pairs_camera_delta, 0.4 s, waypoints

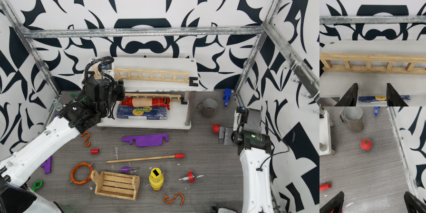R 300 119 766, 16 8 98, 98 11 -17, 92. L -169 -98 728, 7 -58 82, 100 4 -5, 44. Camera 889, -1 -63 -77

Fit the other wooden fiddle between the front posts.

R: position x=-20 y=+4 z=-13 rotation rx=-0.3 ry=-6.2 rz=-3.3 grip=+1 | L: position x=+22 y=-8 z=+11 rotation rx=-0.3 ry=+0.2 rz=+0.7 grip=-1
